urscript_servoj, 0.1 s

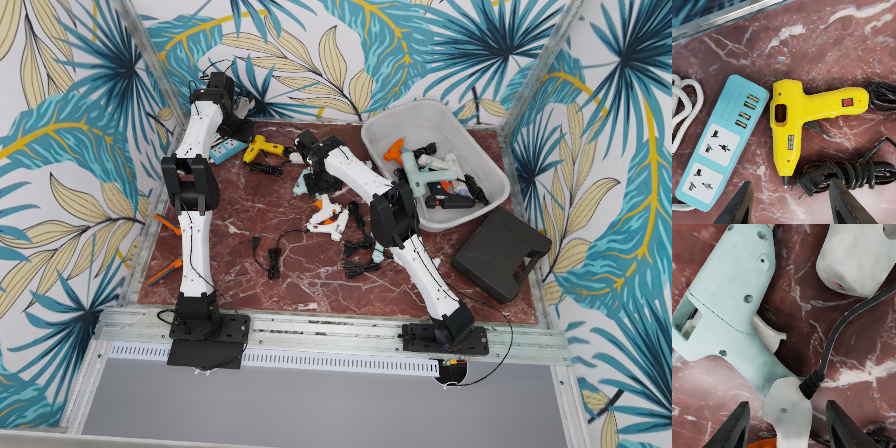R joints 41 150 140 -70 4 19, 419 44 40, 17 7 -98, 36 -93 0, 53. L joints 2 144 142 -65 7 18, 574 297 107, 37 -11 -92, -30 -95 -1, 50. Camera -188 -31 951, 48 2 -88, 5 -100 0
servoj([0.7155, 2.6156, 2.4507, -1.2165, 0.0768, 0.3347]) # right
rq_move(110) # right
servoj([0.0284, 2.5158, 2.4767, -1.1399, 0.1244, 0.3087]) # left
rq_move(116) # left

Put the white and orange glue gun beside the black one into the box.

rq_move(121) # right
rq_move(119) # left
